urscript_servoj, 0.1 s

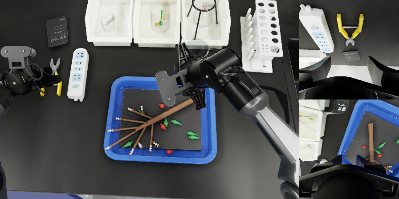R joints 35 109 -104 2 64 -78, 380 -32 198, 41 28 -87, -81 -32 -49, 30. L joints 14 98 -65 -14 25 20, 439 390 124, 70 3 -71, -5 100 0, 73. Camera -7 10 850, 45 5 -89, 4 -100 -4
servoj([0.6178, 1.8972, -1.8209, 0.0302, 1.1224, -1.3634]) # right
rq_move(167) # right
servoj([0.2400, 1.7123, -1.1395, -0.2393, 0.4342, 0.3453]) # left
rq_move(38) # left

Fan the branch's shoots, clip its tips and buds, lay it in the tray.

servoj([0.6082, 1.9060, -1.8248, 0.0353, 1.0830, -1.3639]) # right
rq_move(36) # left
